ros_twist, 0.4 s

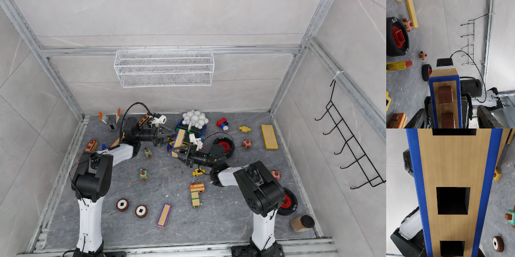R 374 12 178, 28 96 5, 4 4 -100, 31. L 454 22 186, -6 -100 1, -7 1 100, 53. Camera -67 -30 912, 61 -4 -79, -5 -100 2

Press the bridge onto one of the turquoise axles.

right_twist: {linear: {x: 0.000, y: 0.000, z: 0.000}, angular: {x: 0.00, y: 0.00, z: 0.00}}
right_gripper: {position: 0.000}
left_twist: {linear: {x: 0.012, y: -0.010, z: -0.001}, angular: {x: -0.01, y: 0.03, z: 0.03}}
left_gripper: {position: 0.054}
